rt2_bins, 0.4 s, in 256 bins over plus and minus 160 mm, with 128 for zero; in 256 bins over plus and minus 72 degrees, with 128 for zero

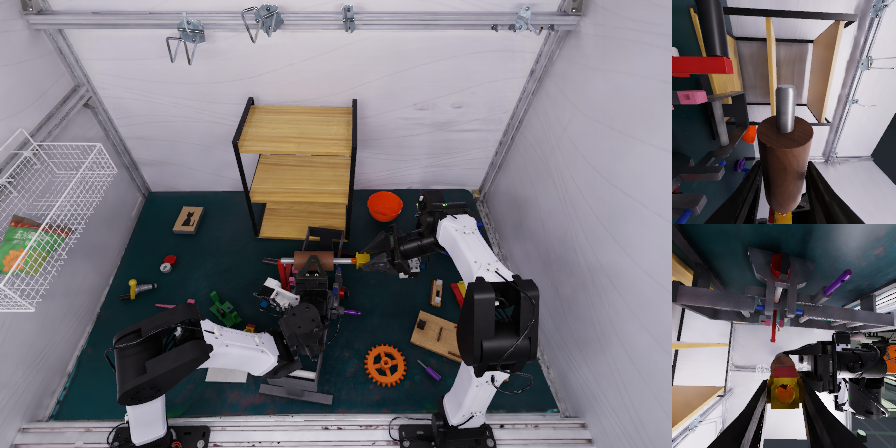R 334 -141 204, 2 86 -50, -100 -1 -5, 34. L 321 -19 199, 100 0 4, -4 -1 100, 44. Camera -139 -67 873, 66 0 -75, -1 -100 0

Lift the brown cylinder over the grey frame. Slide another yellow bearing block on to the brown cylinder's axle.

0 130 145 129 128 127 127 255 127 124 128 128 128 126 255
